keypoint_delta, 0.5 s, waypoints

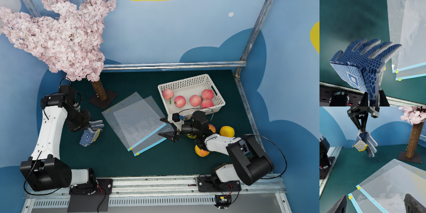R -2 787 418, -99 11 13, 13 1 99, 70. L -348 767 414, 13 98 14, 87 -18 46, 9. Camera 966, -1 83 56, 100 2 0

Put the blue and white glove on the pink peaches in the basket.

L626482470538484506550486535
